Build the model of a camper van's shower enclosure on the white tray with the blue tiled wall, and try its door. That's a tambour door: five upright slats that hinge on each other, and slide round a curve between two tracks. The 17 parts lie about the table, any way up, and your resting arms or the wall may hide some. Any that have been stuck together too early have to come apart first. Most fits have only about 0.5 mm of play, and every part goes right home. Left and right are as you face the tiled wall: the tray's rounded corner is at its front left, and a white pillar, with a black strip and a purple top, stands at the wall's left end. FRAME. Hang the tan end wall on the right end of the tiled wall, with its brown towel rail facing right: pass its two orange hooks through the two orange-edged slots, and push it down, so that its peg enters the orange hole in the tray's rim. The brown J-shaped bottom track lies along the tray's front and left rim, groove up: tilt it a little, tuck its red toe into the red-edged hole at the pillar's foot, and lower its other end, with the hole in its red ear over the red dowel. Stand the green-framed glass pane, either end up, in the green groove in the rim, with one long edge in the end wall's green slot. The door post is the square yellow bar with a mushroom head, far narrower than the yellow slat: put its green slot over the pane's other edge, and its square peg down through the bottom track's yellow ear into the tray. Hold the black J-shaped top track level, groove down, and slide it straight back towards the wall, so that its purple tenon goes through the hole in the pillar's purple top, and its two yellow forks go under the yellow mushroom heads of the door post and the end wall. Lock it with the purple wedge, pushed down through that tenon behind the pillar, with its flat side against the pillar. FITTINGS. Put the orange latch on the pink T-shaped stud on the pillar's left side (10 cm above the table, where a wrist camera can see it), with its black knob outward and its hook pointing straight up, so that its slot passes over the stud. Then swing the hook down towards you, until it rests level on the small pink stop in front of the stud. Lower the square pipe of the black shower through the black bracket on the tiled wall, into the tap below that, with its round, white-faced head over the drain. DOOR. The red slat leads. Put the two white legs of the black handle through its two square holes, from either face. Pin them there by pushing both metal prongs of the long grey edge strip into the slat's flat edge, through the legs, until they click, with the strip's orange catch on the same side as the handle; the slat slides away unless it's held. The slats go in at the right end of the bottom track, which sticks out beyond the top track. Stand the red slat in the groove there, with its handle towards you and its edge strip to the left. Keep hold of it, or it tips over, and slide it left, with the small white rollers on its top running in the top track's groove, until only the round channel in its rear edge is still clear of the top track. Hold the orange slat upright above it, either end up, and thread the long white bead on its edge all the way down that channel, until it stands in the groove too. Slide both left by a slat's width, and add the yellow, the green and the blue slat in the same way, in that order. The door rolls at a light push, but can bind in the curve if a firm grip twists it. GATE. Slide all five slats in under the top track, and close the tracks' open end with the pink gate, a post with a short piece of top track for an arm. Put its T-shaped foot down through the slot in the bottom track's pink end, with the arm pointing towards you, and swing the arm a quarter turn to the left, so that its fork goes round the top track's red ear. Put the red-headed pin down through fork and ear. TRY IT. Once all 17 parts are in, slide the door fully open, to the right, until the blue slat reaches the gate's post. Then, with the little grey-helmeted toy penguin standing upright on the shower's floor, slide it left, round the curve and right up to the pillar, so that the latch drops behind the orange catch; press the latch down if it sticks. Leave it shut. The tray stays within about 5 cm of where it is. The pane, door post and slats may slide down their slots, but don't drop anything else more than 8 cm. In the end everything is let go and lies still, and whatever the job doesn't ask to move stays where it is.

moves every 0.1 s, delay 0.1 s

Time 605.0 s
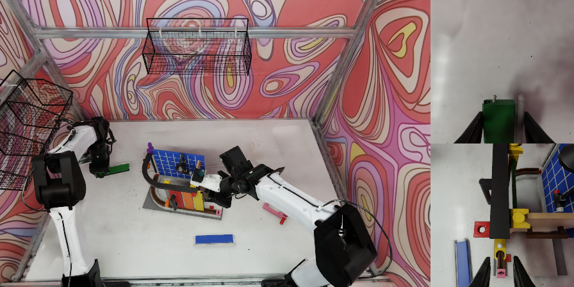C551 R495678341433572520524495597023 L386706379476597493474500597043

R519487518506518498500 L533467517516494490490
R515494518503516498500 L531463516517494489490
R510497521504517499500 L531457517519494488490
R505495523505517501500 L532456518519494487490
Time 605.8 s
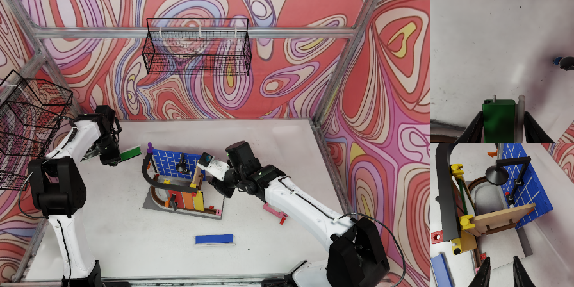C551 R497670351441566546550485585023 L401691385490598515466483592043

R484487516506515509500 L532450515519499486490
R483487515506515511500 L533448514519500486490
R482489513505515511500 L533449513519501486490
R484488511504514512500 L535449510518503486490
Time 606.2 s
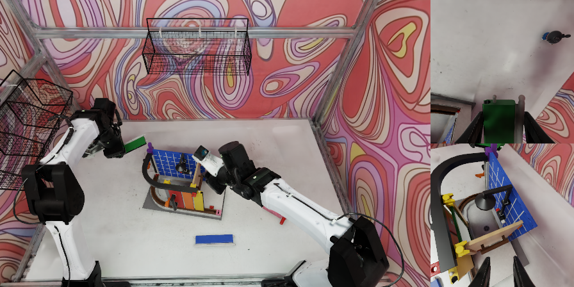C551 R491664354441555559562485577023 L410680388500596529463473589043

R485489510503514513500 L537449507517505486490
R487490509502514513500 L537451505516506487490
R488489507501513514500 L539452502515508487490
R488488505501513515500 L540452498515511488490
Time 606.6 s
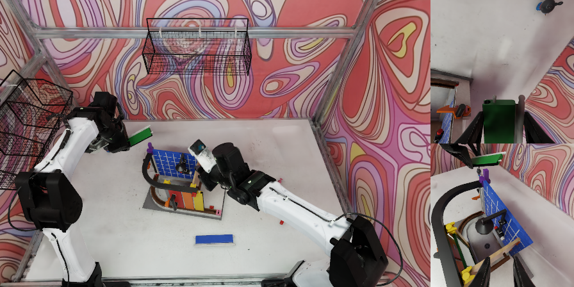C551 R487658355441545567572492569023 L419670388509592538466467588043

R490489505501512514500 L540453496514512488490
R490487504501512515500 L541454494514513489490
R490486504501512516500 L542455492514515489490
R491486503501511516500 L540457492514515490490
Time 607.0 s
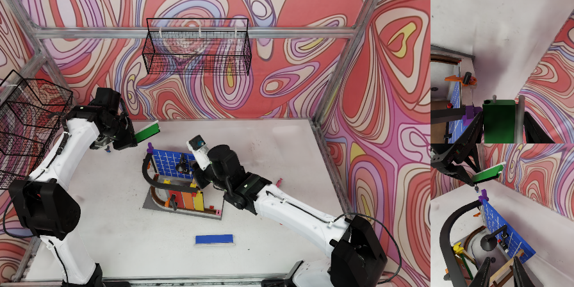C551 R483653356441537572578500563023 L428663385518589543472463589043

R491485502501511517500 L541457490514517490490
R492484502500511518500 L541458489515518491490
R493486502500510516500 L538461489514517491490
R493485503500509517500 L539461488514518491490
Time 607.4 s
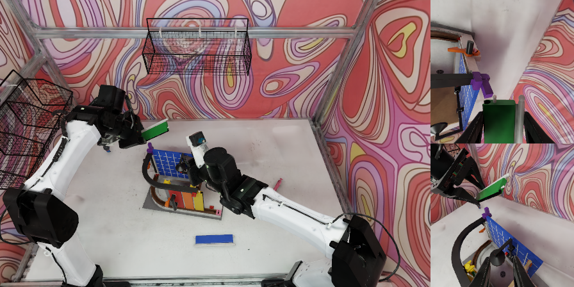C551 R480647355442526577582513556023 L440654381531583547483456588043

R493484503500509519500 L539461486514518491490
R493486503500508517500 L536465487513517492490
R493485502500508518500 L537463485515518492490
R493487503499508517500 L536462485515517492490
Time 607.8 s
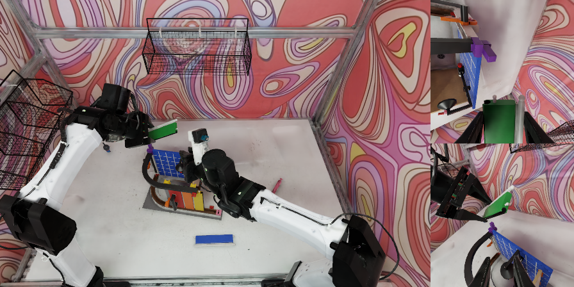C551 R479641355443517581582525552023 L448649378539579547493451587043

R493489503499508517500 L534464486515516492490
R493488505499508518500 L525471490512513493490
R493486506499508519500 L515478496509509494490
R494486506499508517500 L509484499507506494490
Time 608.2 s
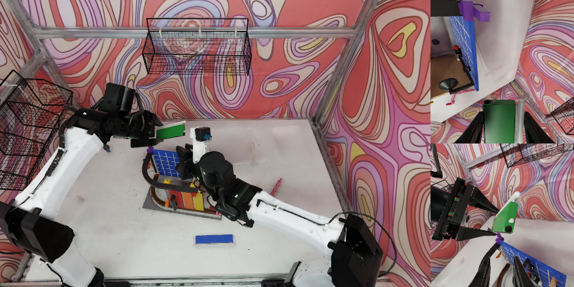C551 R477636355447508584579540546023 L455643374547574548501445584043

R495487509500507515500 L507485500507505495490
R496488510500506513500 L506485500507504495490
R497491511500506512500 L506486500506504495490
R497493511500505510500 L505487500506503495490
